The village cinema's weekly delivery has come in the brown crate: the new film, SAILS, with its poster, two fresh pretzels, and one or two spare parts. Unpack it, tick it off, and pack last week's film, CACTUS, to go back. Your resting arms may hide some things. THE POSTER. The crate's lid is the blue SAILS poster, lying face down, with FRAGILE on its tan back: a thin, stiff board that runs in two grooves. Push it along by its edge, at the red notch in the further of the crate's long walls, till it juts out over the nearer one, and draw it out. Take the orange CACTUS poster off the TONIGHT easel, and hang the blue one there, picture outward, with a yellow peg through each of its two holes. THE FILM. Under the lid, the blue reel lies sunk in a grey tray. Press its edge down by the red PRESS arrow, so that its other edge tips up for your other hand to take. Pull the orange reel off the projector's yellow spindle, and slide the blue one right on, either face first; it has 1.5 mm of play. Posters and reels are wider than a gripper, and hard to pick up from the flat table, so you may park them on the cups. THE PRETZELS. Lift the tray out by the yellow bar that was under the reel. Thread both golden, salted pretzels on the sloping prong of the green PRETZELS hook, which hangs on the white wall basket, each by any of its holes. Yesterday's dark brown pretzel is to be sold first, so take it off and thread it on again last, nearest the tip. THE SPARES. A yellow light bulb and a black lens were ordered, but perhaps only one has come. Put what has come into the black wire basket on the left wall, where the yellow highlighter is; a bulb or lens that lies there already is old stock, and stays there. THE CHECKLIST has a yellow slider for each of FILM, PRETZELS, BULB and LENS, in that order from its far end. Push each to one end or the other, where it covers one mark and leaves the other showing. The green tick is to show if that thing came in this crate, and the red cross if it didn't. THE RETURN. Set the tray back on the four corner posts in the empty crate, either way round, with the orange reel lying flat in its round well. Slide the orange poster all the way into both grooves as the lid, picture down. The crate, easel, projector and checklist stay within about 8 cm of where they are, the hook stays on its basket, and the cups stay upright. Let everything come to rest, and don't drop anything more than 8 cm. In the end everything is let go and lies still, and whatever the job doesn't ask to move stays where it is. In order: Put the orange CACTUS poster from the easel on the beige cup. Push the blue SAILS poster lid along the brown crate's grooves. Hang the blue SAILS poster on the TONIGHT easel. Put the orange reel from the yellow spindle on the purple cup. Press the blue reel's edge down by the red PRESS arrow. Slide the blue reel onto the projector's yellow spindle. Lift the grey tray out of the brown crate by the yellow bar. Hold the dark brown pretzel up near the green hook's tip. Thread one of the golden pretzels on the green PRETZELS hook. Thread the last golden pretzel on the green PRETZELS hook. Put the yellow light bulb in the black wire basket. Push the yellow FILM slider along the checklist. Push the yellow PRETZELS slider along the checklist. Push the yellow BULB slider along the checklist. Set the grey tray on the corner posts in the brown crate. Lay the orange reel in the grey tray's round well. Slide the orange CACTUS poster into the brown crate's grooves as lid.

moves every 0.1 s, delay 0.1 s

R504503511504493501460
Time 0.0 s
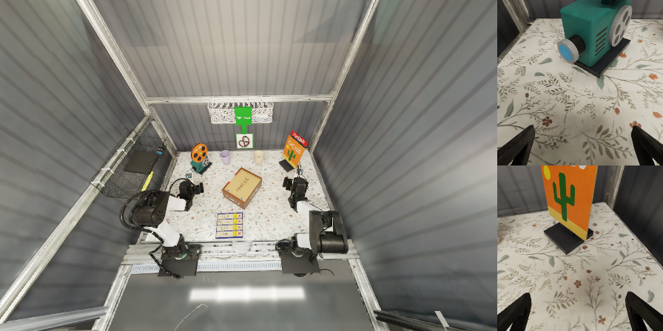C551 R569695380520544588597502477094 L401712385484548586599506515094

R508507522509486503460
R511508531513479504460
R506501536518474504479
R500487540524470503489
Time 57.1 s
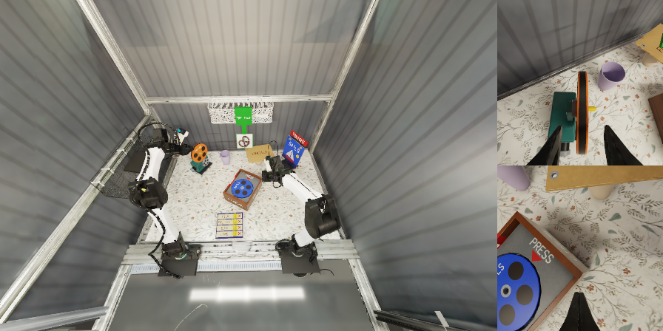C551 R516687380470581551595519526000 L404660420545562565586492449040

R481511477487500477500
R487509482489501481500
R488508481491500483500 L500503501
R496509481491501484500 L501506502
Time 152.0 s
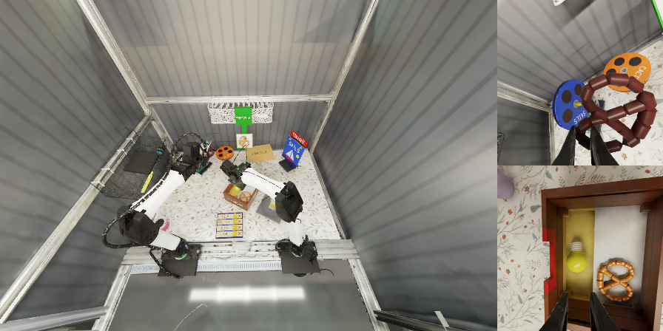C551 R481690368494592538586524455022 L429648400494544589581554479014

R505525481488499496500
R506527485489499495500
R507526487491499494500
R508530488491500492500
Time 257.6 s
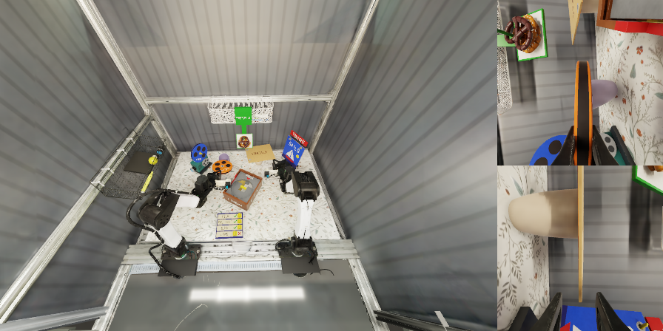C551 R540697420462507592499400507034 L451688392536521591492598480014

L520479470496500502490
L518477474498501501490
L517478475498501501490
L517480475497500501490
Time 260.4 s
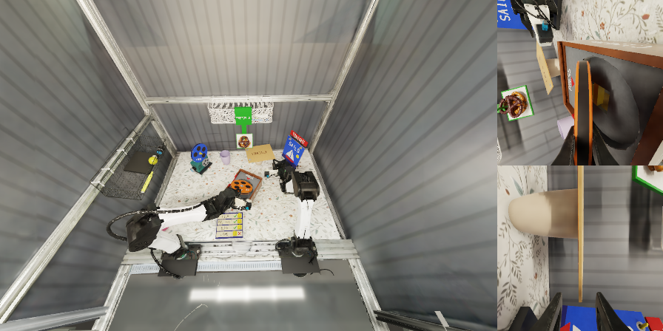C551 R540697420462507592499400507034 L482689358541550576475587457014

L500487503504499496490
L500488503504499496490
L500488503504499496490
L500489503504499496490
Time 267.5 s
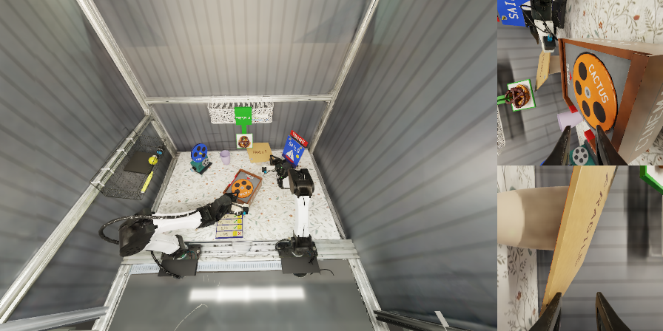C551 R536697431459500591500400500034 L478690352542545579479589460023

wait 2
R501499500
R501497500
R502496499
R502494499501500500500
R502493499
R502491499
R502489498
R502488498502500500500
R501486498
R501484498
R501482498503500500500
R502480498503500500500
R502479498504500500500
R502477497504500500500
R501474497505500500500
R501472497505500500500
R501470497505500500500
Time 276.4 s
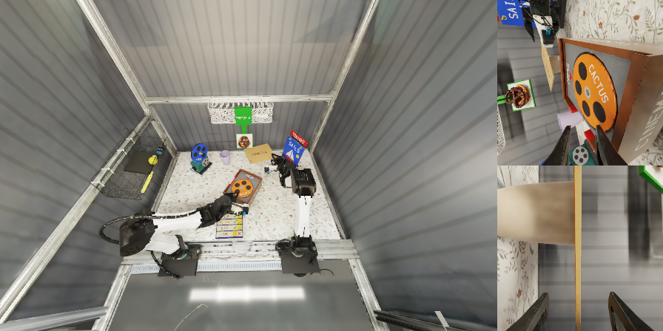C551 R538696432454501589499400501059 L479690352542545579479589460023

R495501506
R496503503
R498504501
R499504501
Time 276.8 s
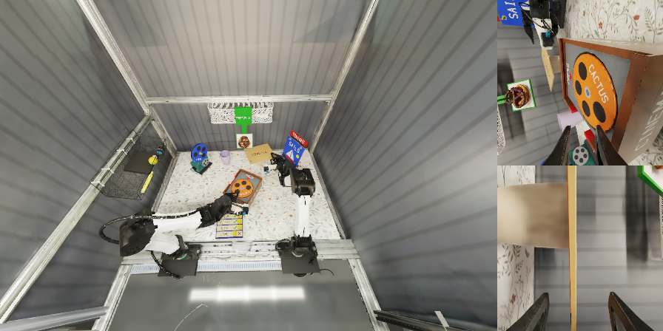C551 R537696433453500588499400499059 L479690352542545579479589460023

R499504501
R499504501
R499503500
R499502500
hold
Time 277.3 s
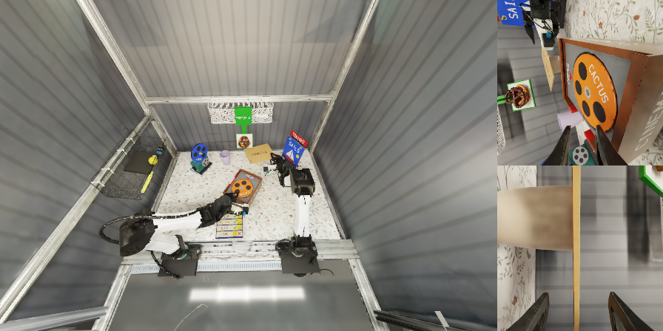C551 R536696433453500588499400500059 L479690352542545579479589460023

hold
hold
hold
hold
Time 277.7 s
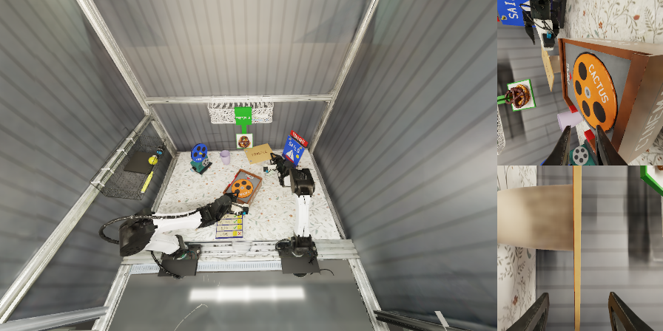C551 R536697433454501589499400500059 L479690352542545579479589460023

R501501500500499500460
R500500500500499500460
R500500500500499500460
R501500500500500500480
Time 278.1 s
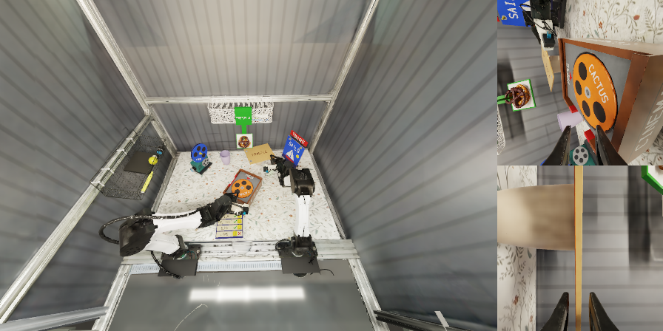C551 R536697433454501589499400501006 L479690352542545579479589460023

R501500500500500500495
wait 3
R500497500 L498493497
R500494500 L497485494
R500489500 L496479491
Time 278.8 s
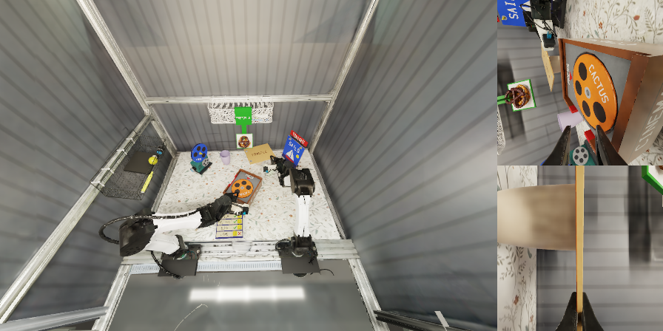C551 R536697433454501589499400501004 L479690352542545578478589460023

R499485500 L494474490501500499500
R499480500501500500498 L497480488506500497500
R500476500 L501490486511499495500
R500470499503500500498 L504498485515499493521
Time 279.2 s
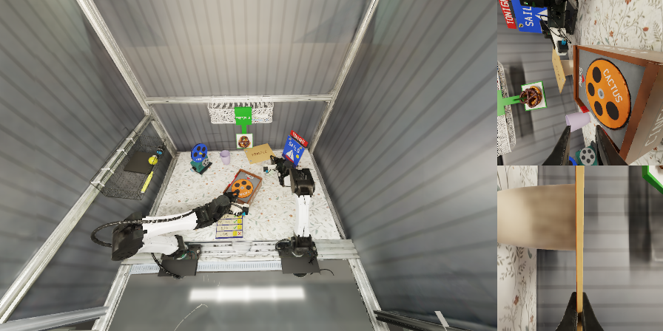C551 R536697433454502589499400501004 L481682349547540579481592464023

R500465498505500500498 L504500487517498492521
R503462494506500500498 L506495491519497489511
R506460489507500501498 L508489492521497487500
R508461484507500501498 L507486492522497485500
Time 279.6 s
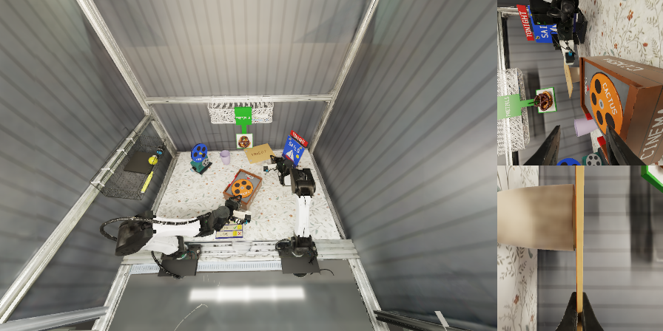C551 R536695432454503588498400503004 L486685342552524582486597481044

R509464481506500501498 L506483491522497484500
R511466481506500501498 L500480495517497486500
R511466481507500501498 L494478499511496488500
R510464481507500501498 L490478502507496491500
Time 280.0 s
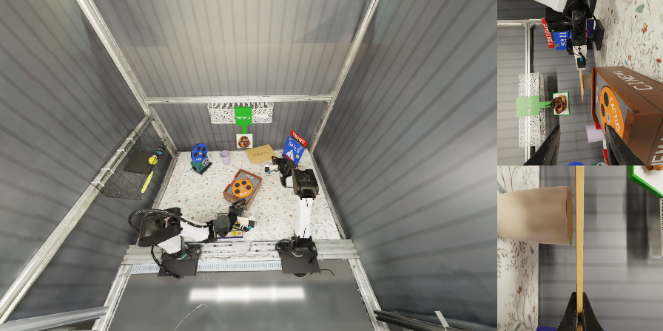C551 R539694428454505589499400505004 L490683340554505584495600497044

R509464481508500501498 L490488502504497495500
R509462479508499500498 L491496501502497498500
R511461478509499500498 L491500500
R512461475509500500498 L493502500
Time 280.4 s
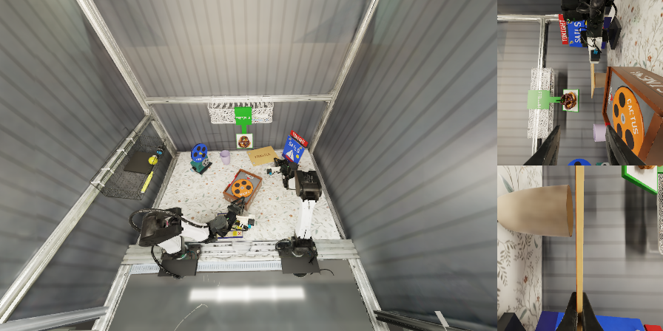C551 R543693422455507589499400507004 L489680340552499585501600500044

R513462474509500500498 L495503500
R512463473508500500498 L498501500
R512463473508499500498
R508462471509497500498
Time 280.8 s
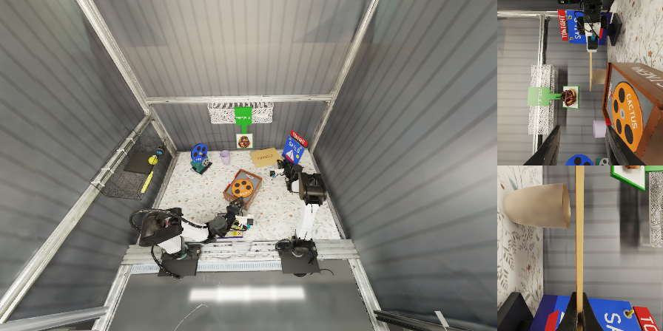C551 R548690416457507590499400508004 L487680340551500586500600500044

R504463469509495500498
R489468465509489500498
R477471461509484500498
R475474467508484500498
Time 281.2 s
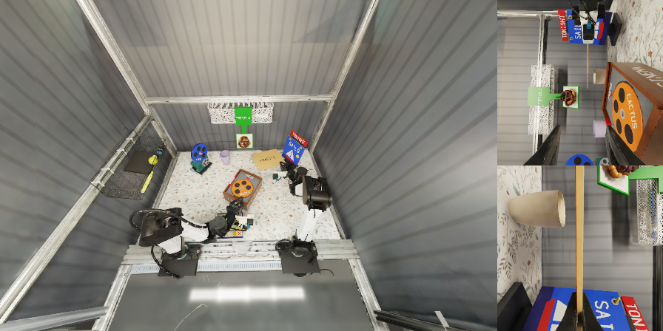C551 R548686407451506587500400506004 L487680340551500586500600500044

R472476465508483500498
R469477464507482500498
R465480459507480500498
R461480457507479500498
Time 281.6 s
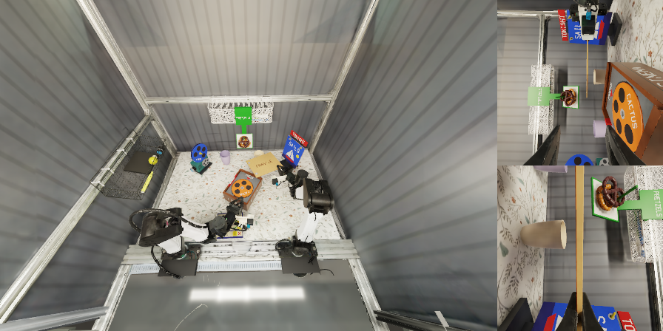C551 R541685398439505579500400506004 L487680340551500586500600500044

R460481458507478500498
R464482461506480500498
R470482465506482500498
R479484474506487500498
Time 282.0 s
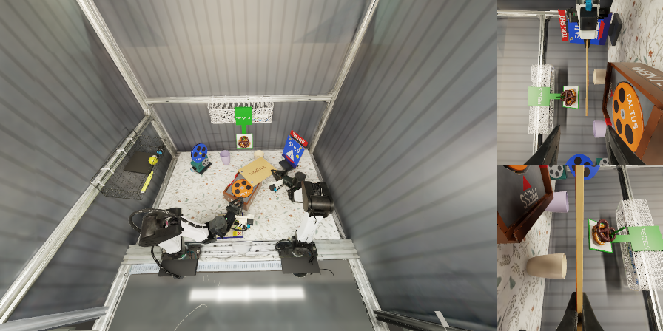C551 R530684389425504566499400505004 L487680340551499586501600500044

R483486477505489500498
R484488479505490500498
R484488478504491500498
R485488479504491500498
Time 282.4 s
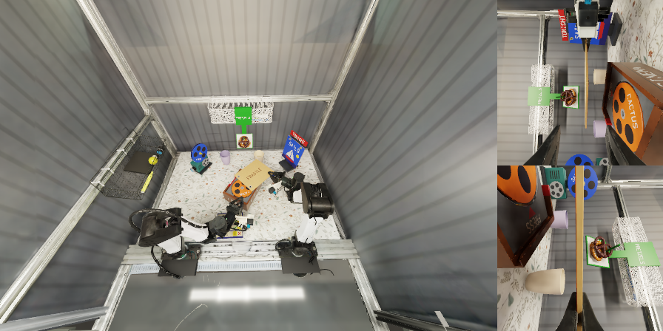C551 R526684385419503559499400504004 L487680340551500586500600500044

R488488481504492501498
R490489483504493501498
R490491483503494501498
R489491483503494501498
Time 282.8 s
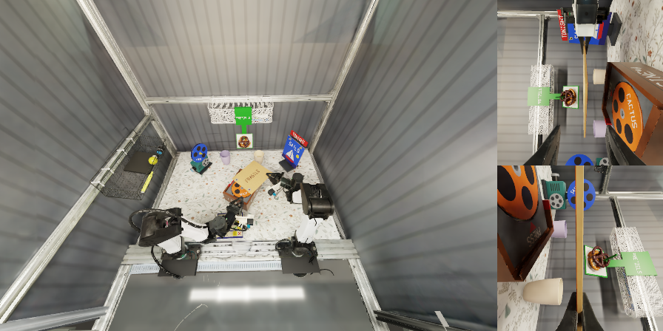C551 R523683382416502554499400502004 L487680340551500586500600500044

R490491484502494501498
R493491487502495501498
R495490489502497500498
R496490490502498500498
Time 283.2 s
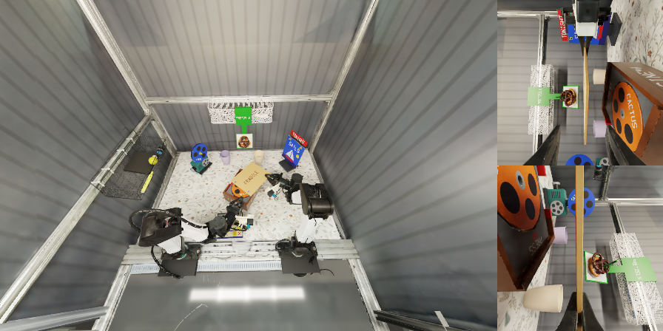C551 R521683381414502552499400502004 L487680340551500586500600500044

R497491491502498500498
R497493491
R497494491
R498495492
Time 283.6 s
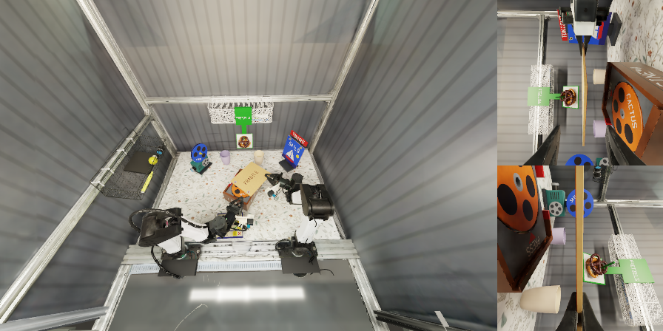C551 R521681380414501551499400501004 L487680340551500586500600500044

R498497495
R499500498
hold
hold
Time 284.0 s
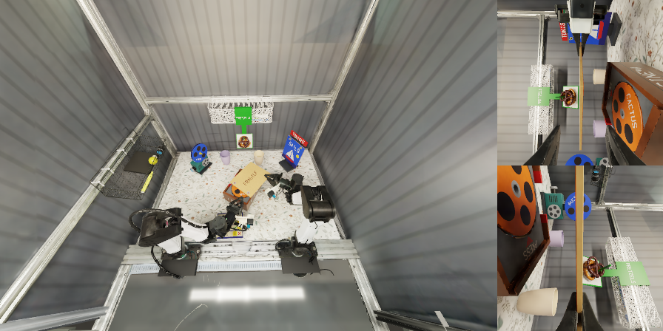C551 R520680378413501550499400500004 L487680340551500586500600500044

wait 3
L503500505
L506500510
L509500516
L514500521
L517502522
L519503522
L518504520
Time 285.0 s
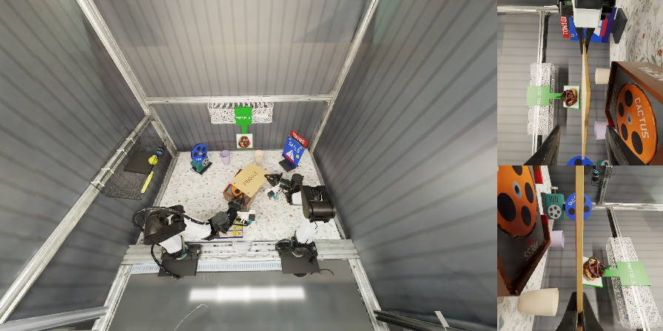C551 R520680378413501550499400500004 L490679347549499587501600500044

L517504518
L515505515
L512505510
L511504509
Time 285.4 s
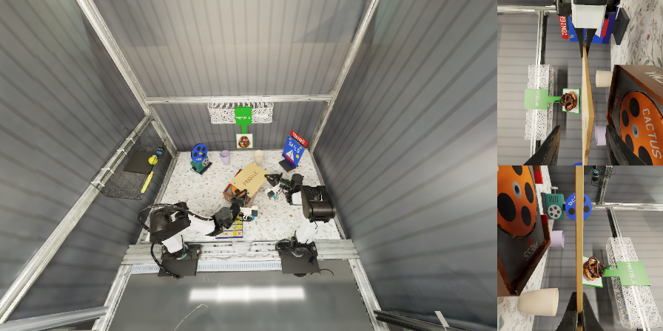C551 R520680378413501550499400500004 L493679351550499587501600500044

L510504510
L511504512
L511504512
L511505512
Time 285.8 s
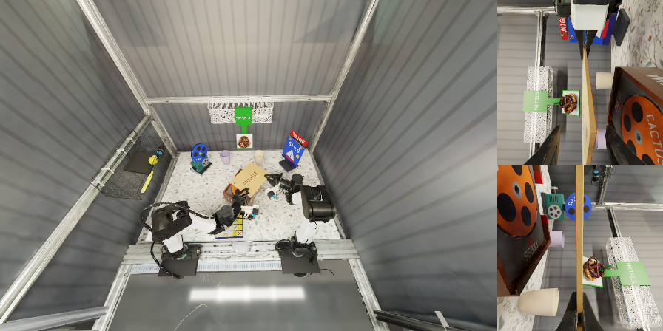C551 R520680378413501550499400500004 L494679353550499586501600500044

L509505509
L507505507
L506505505
L506504505
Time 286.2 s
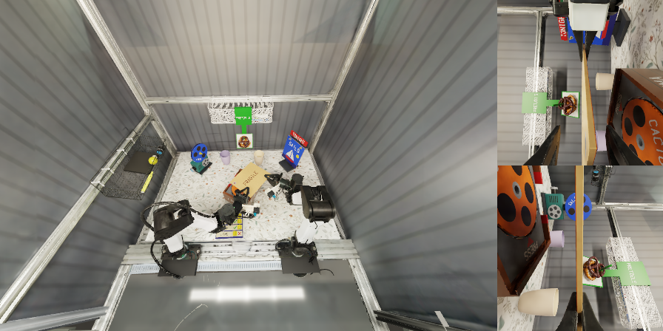C551 R520680378413501550499400500004 L495679354551499586501600500044

L506504505
L504503504
L503502502
hold
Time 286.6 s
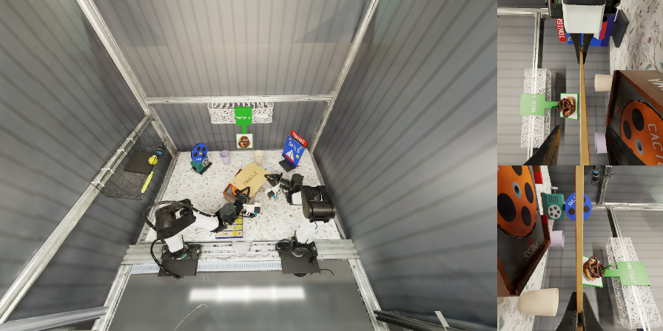C551 R520680378413501550499400500004 L496680355551500586500600500044

hold
hold
hold
hold
L499499500501500499460
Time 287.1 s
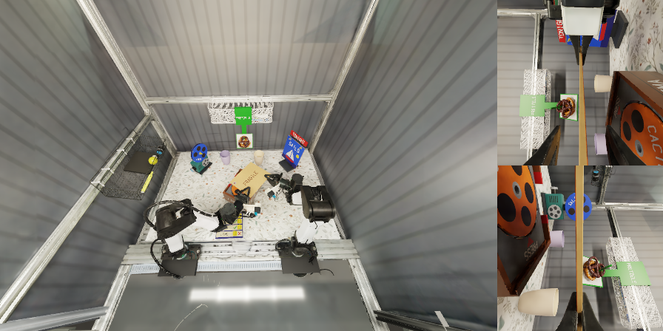C551 R520680378413501550499400500004 L497680355551500586500600500044

L499499500501500499460
L499499500501500499479
hold
hold
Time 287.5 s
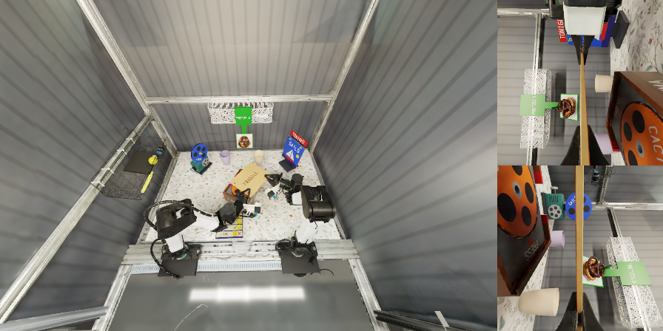C551 R520680378413501550499400500004 L497680355551500586501600500004

hold
R500500500501500500540
R500500500501500500540
R500500500501500500539
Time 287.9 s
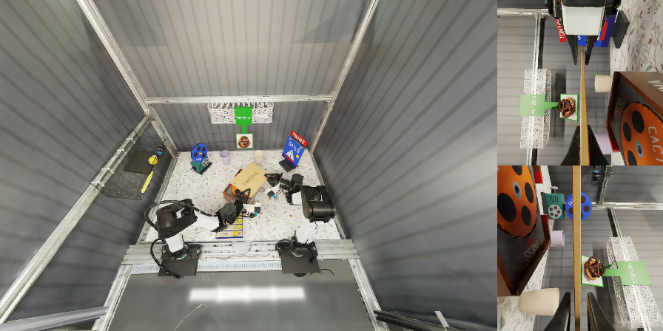C551 R520680378413501550499400500041 L497681355551500586500600500004

R500501500500500500515 L499497499
R500501500500500500507 L499496499
L499497499
L499497499
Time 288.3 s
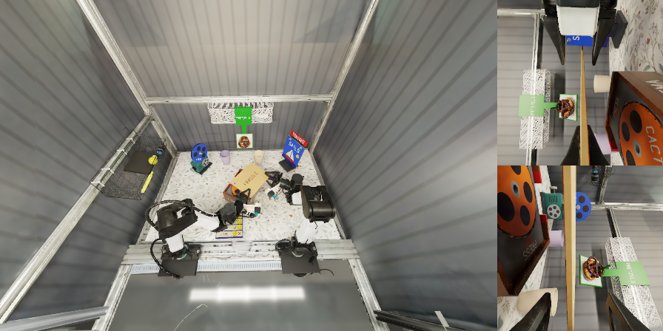C551 R520680378413500550499400499055 L497681355551500586500600500004

L499496500
R513502493 L500496500
R526501485 L500496500
R536500479499499500500 L500496500
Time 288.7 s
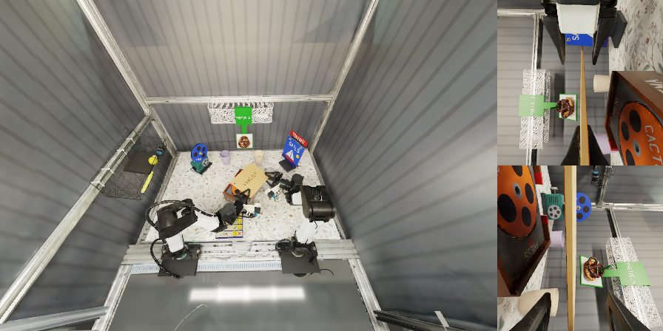C551 R523682377414502550499400502055 L497681355551500586500600500004

R540494477500499500500 L500496500
R526488486495499499500 L500497500
R512489496487500498500 L500497500
R503492506479502497500 L500497500
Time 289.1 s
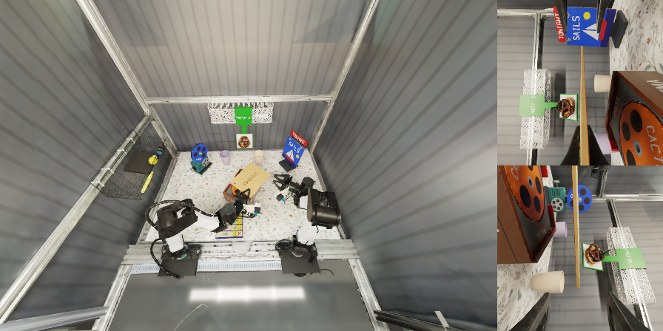C551 R534680373416504554499400506055 L497681355551500586500600500004

R502495512475504497500 L500498500
R502502514470506497500 L500498500
R503508513468507497500 L500497500
R503507512468508496500 L500498500
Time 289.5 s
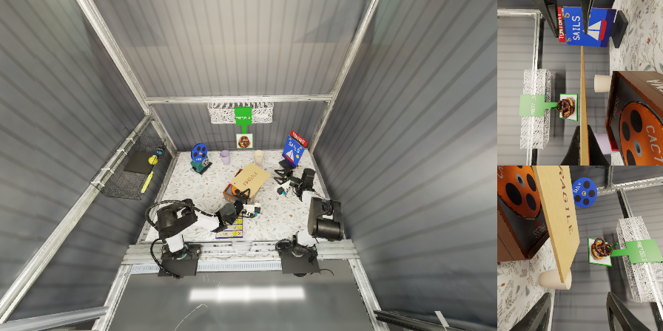C551 R535676379418518555498404527055 L497681355551500586500600500004

R503504510469508496500 L500498500
R503503509471508496460 L512501491499497498497
R503503507472507497460 L523504483499495496497
R503506504475506498464 L526505482498494496497
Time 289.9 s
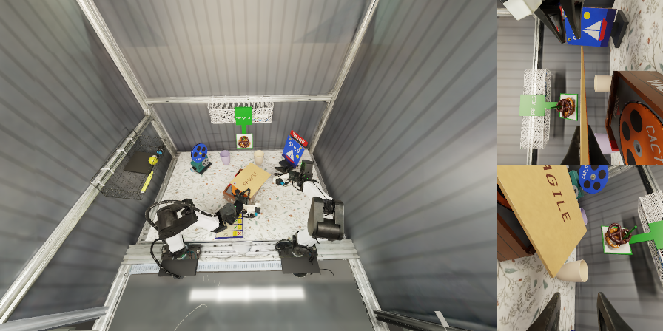C551 R535675385423534555497413549017 L499680353550498587502600501004

R503508503476506498484 L531511481498494497497
R503505502477505498500 L529516483497494498497
R502501504478505498500 L532518481497494498497
R502500501483504499500 L522516486497496499497
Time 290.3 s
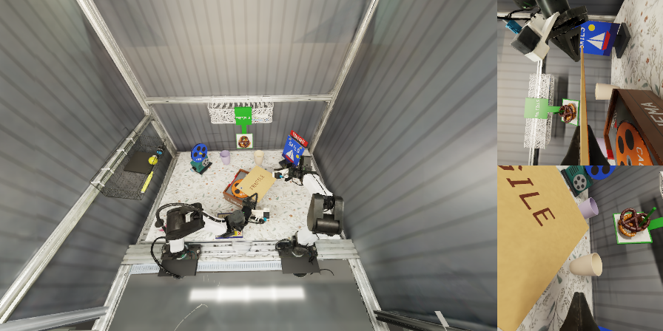C551 R536676388427546551498424565000 L510680346549497587505600501004

R501501500482504499500 L522517485497495499497
R501501500481504499500 L522517486497493498497
R501498503482504499500 L525519486497493498497
R501498500485504499500 L521521485497495500497
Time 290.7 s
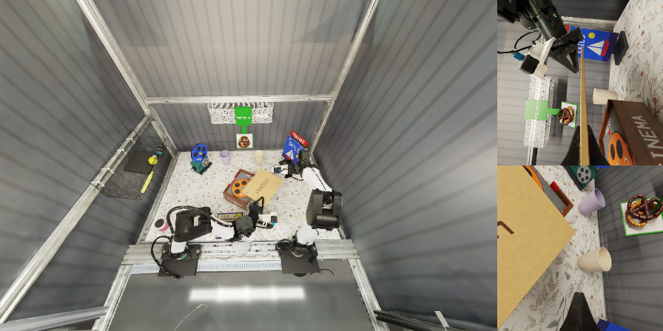C551 R536676390429553547499433574000 L516681341546496588509600500004

R501499495488503500500 L513524490497496501497
R501500493491502500500 L508526495497495501497
R500499495494501501500 L508528496498496502497
R500497496496500501500 L507525496498497502497
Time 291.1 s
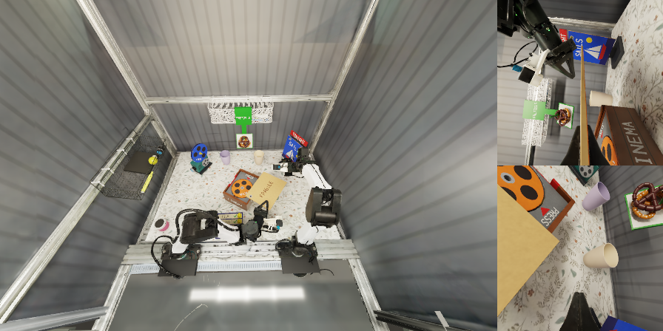C551 R537677390431558544501440580000 L521685338543496590510599500004

R500496497 L505522496
R500496498 L504520497
R500497498 L504521497
L504524497
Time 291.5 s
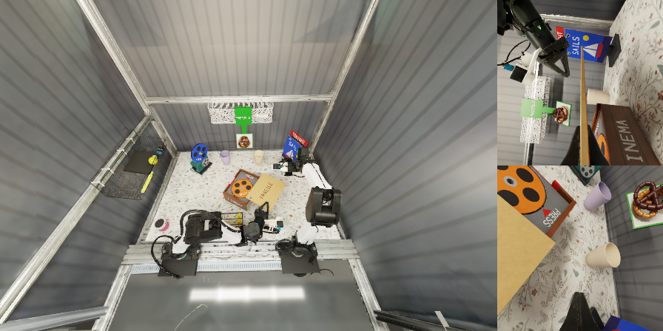C551 R537676390431559543501442582000 L521687338542496591511599500004

L504525497
L504521497
L504517497
L504515497
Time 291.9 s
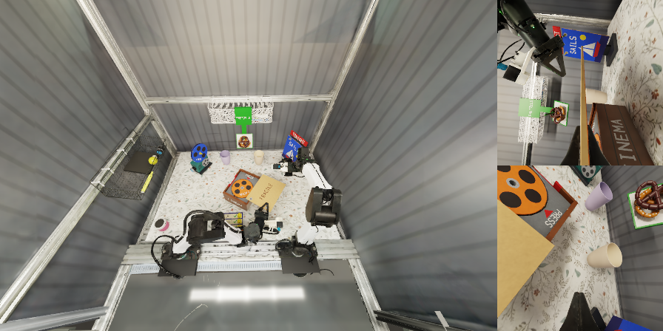C551 R537676389431559542501443582000 L521690338542496591510599500004

L504514497
L504515497
L503514497
L501510498
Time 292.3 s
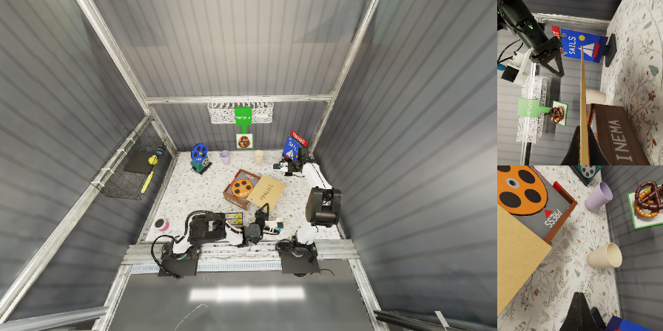C551 R537676389431559542501443582000 L522691337542496591510599499004

L500505500
L500502500
L500502500
L500502500
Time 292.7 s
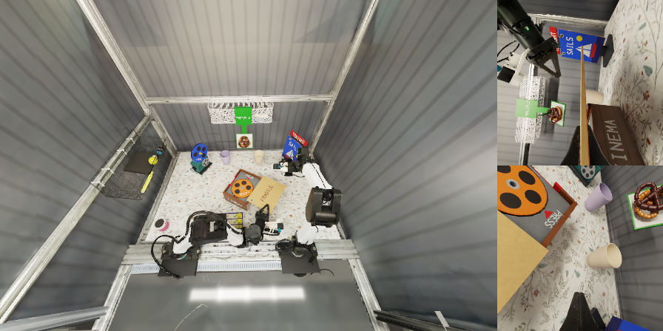C551 R536676389431558542501443582000 L522693337542497591510599498004

L500502500
hold
hold
hold
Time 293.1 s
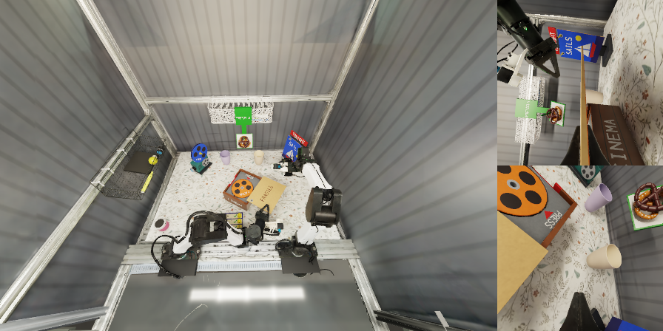C551 R536676389431558542501443582000 L522693337542498591509600498004

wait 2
L500504499
L500508498500501502497
L501511498
L501512498500501503497
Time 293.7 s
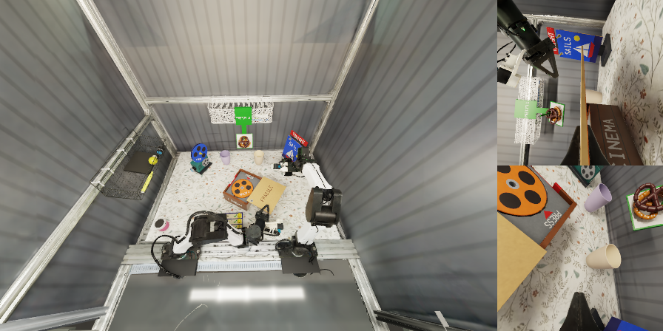C551 R536676389431558542501442582000 L522695337542499591508600498004

L500512498
L500511499500500503497
L500511499
L500510500500500502497
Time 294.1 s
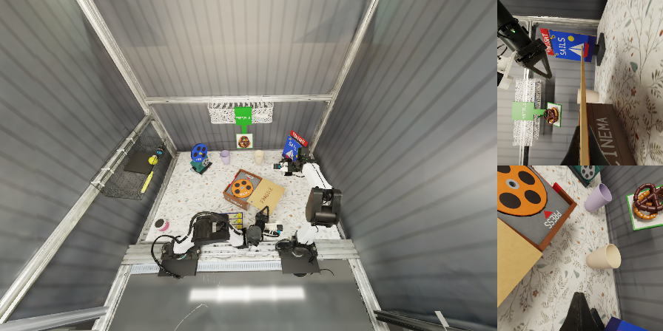C551 R536676389431558542501442582000 L522699336543500590504600498004

L500507500
L500504500
L499504498
L498504495500501501497
L497505493500502502497
L496505491499502502497
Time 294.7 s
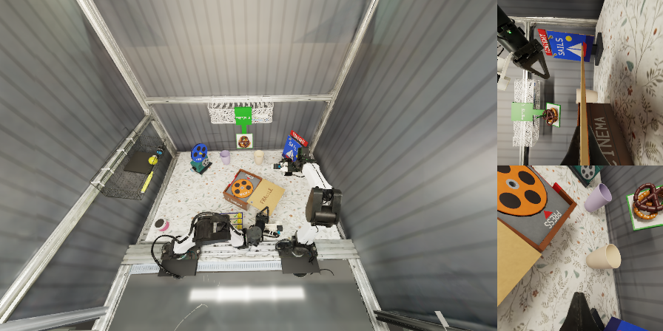C551 R536676389431558542501442582000 L523700336543501590503600498004

L494505491499502503497
L493504492499502502497
L492504491499502502497
L492503490499503501497
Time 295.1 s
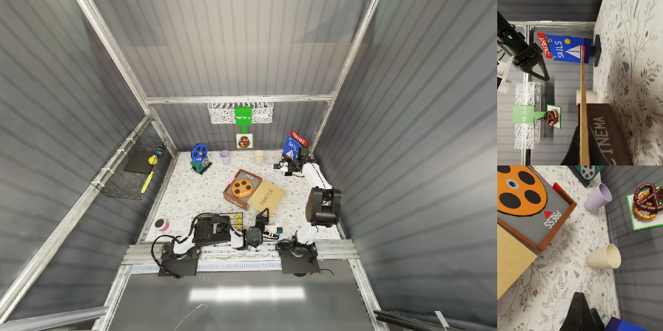C551 R536676389431558542501442582000 L522701334545501590500600498004

L492502492
L493501494
L494500496
L494500497
